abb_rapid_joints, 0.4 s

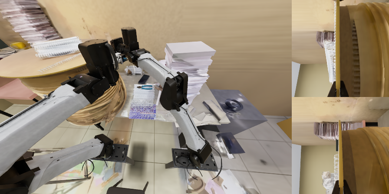R joints 41 138 145 -8 -17 90, 482 260 402, 52 86 0, -1 1 -100, 5. L joints -24 57 57 -3 -66 88, 302 265 404, 74 67 -1, -2 0 -100, 5. Camera -66 -4 566, 66 8 -74, 7 -100 -3
T_ROB_R: MoveAbsJ [41.5,137.6,145.4,-7.8,-17.5,90.4], vmax, fine, tool0;
T_ROB_R: g_MoveTo 5.3;
T_ROB_L: MoveAbsJ [-24.1,56.6,56.5,-2.9,-66.4,88.0], vmax, fine, tool0;
T_ROB_L: g_MoveTo 5.3;

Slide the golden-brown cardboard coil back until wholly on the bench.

T_ROB_R: MoveAbsJ [39.6,139.0,147.8,-6.4,-14.7,90.7], vmax, fine, tool0;
T_ROB_R: g_MoveTo 0.0;
T_ROB_L: MoveAbsJ [-24.4,59.0,57.7,0.5,-59.4,88.4], vmax, fine, tool0;
T_ROB_L: g_MoveTo 0.0;
